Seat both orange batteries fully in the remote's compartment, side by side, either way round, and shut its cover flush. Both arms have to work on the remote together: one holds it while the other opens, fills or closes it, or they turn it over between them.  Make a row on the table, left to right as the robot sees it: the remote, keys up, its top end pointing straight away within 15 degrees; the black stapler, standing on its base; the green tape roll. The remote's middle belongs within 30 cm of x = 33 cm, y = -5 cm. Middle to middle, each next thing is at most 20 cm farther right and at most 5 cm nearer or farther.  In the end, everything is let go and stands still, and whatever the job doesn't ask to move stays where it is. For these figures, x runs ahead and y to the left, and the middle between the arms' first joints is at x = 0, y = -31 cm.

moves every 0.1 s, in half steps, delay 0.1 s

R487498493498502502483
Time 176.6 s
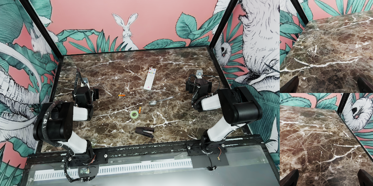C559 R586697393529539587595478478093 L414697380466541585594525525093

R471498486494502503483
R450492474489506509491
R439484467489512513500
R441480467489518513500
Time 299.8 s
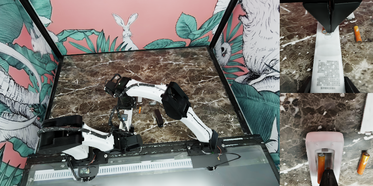C559 R479708352504600506600497493000 L478712328506559580600500492048

R509526515
R509528515
R513532517
R513532517
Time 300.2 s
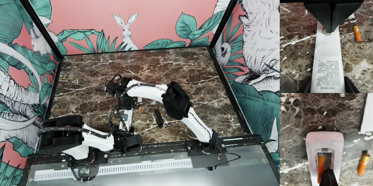C559 R479708352502600507600498493000 L478712328506559580600500492048

R514534519
R514534519
R514534519
R512534519
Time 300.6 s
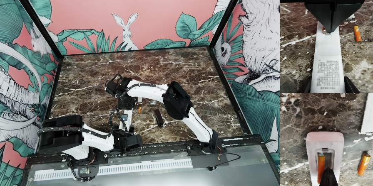C559 R479708352501600507600499493000 L478712328506559580600500492048

R514534519
R512534519
R514534519
R512534519
R514534519
R511524517
R509514517
R503488514
R499464510
R515450509496502500500
R534446505494502501500
R560464505492504499500
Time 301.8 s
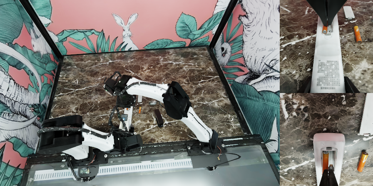C559 R478705353502600507600499493000 L478712328506559580600500492048

R566466506492504503500
R556466503491502507500
R538468501493498511500
R524474500495496512500
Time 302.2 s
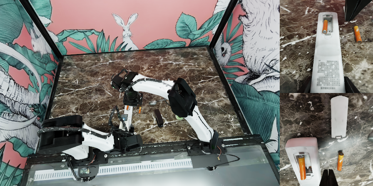C559 R489704355506600503599494488000 L478712328506559580600500492048

R516480497495496512500
R512480499497496512500
R514478499497498512500
R514476501497498512500
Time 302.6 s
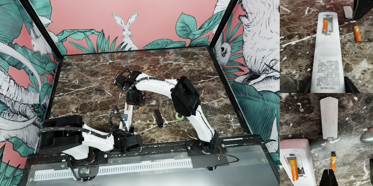C559 R492704355506600501599494488000 L478712328506559580600500492048

R514474501497498512500
R514476501497498512500
R510478499497496512500
R504478496499496512500
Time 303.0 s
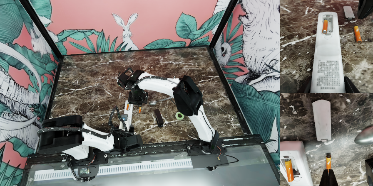C559 R495704355505600500599495488000 L478712328506559580600500492048

R500476496499496510500
R498476496499496510500
R498476498499496510500
R498476496499496510500
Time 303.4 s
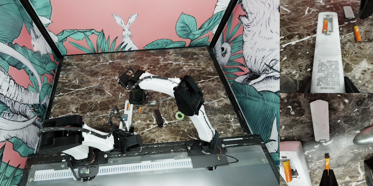C559 R495704355505600500599495488000 L478712328506559580600500492048

R498478498499498508500
R500486500499500506500
hold
R502504500
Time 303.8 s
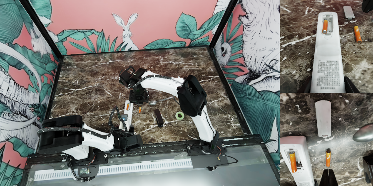C559 R495700355500600500599500489000 L478712328506559580600500492048

R500504498
hold
hold
R488504497500500498517
R479504492502500498517
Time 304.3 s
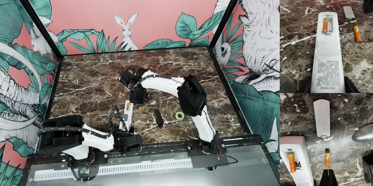C559 R495701355500600499599499489002 L478712328506559580600500492048

R453504488506500499512
R435508485508500499500
R433516484506500495500
R451524488505502490500
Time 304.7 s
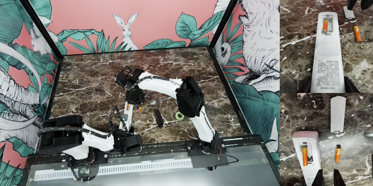C559 R488698353497600502600503491016 L478712328506559580600500492048

R468526493505506488500
R478522496505506488500
R480518496505506490500
R482518498505504490500
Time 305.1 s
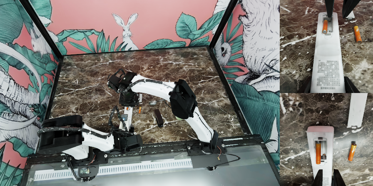C559 R481699351498600504600503492016 L478712328506559580600500492048

R484520499505504490500
R490522499505504490500
R490522499505504490500
R488522497503504490500
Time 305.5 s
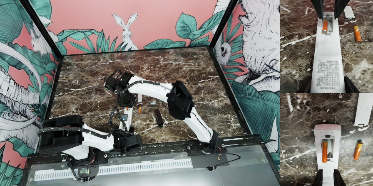C559 R478699351498600505600502492016 L478712328506559580600500492048

R486520499505504492500
R492522499503504492500
R500522500503504490500
R500520504503504492500
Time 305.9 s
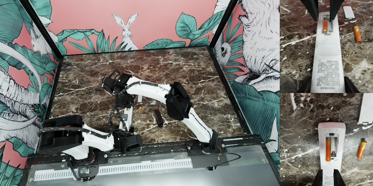C559 R476699350498600505600502491016 L478712328506559580600500492048

R500522504503502492500
R500522504503502492500
R502518502503502492500
R502512500
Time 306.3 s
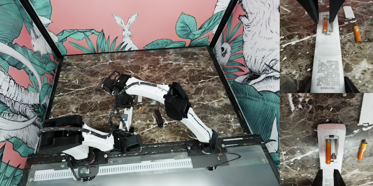C559 R476701350500600506600500491016 L478712328506559580600500492048

hold
R500496502
hold
hold
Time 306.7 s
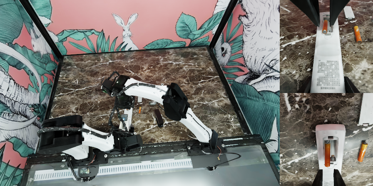C559 R477702350502600507600498490016 L478712328506559580600500492048

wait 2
R500502500
R500504500
R500510500
R500514500
R498520500
R500526500
R502526500
R502528498
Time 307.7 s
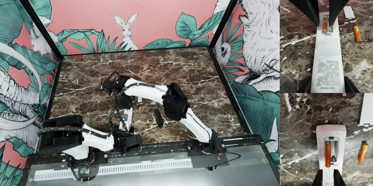C559 R476703350502600507600499490016 L478712328506559580600500492048

R502528500
R502528500
R502526498
R502522498
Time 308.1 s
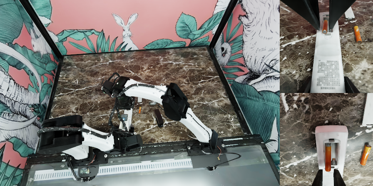C559 R476705350502600507600499490016 L478712328506559580600500492048

R502518498
R502516498
R504516498
R504514498
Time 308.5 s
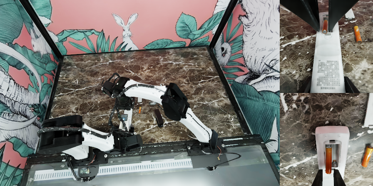C559 R476706350502600507600499490016 L478712328506559580600500492048

R502508498
hold
hold
hold
